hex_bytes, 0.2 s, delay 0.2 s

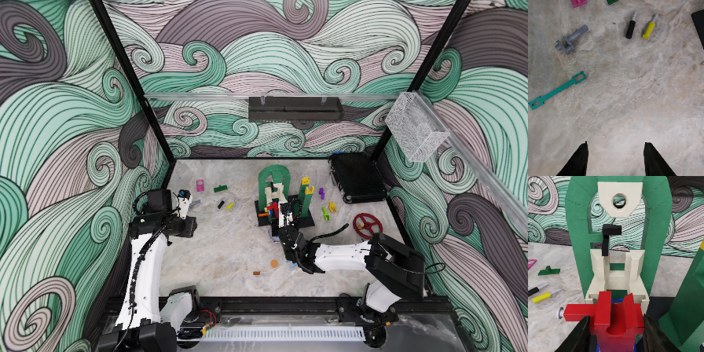R 62 720 434, -18 16 97, 98 -1 19, 46. L -268 698 359, 7 88 47, 99 0 -14, 48. Camera 887, 0 76 64, 100 0 0

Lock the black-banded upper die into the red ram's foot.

7FE8047FE800800800FFF800800800800800800778
